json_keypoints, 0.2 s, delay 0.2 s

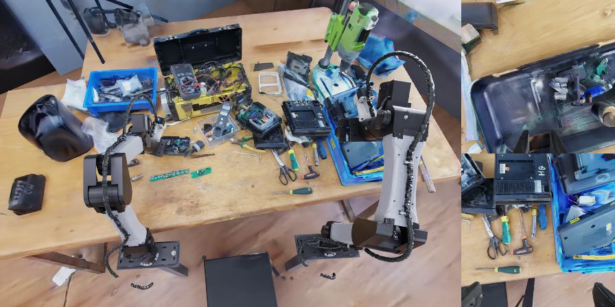R 274 -358 311, 47 1 -88, -1 -100 -1, 93. L 413 299 39, 41 -10 -90, -35 -94 -5, 19. Camera -146 19 989, 48 -1 -88, -5 -100 -1
{"right": {"points": [218.2, -358.2, 416.7, 274.8, -301.0, 311.2, 273.8, -414.1, 309.9]}, "left": {"points": [362.7, 310.9, 147.6, 405.8, 280.5, 38.0, 419.2, 317.0, 40.1]}}

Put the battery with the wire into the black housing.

{"right": {"points": [218.2, -358.1, 416.7, 274.8, -300.9, 311.2, 273.8, -414.0, 309.9]}, "left": {"points": [365.9, 307.6, 139.7, 405.5, 270.5, 29.3, 423.8, 321.1, 32.1]}}
